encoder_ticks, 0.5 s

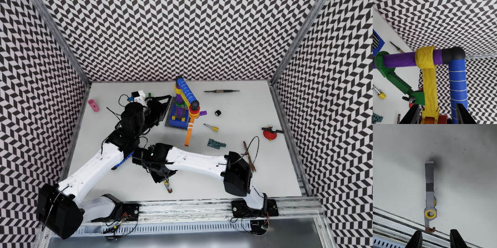R joints 72 121 107 -75 2 43, 136 87 104, 4 0 -100, 49 -87 2, 33. L joints -30 74 56 7 7 -79, 366 67 315, 78 -60 -18, 4 -24 97, 42. Camera -92 19 943, 49 -3 -87, -3 -100 2
2865,3423,3266,1197,2072,2532,33,1704,2884,2690,2127,2124,1150,42

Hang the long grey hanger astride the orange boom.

2868,3434,3276,1196,2061,2532,32,1704,2882,2697,2124,2124,1152,43
